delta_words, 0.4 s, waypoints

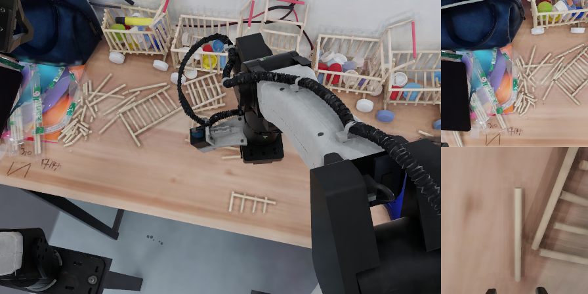R 65 644 249, 0 100 0, -8 0 100, 25. L -294 389 321, 8 90 43, 98 1 -20, 94. Camera 683, 0 93 37, 100 0 0

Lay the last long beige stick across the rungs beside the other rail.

R right 5 down 25 away 2 tipaway 0 open 1 L right 0
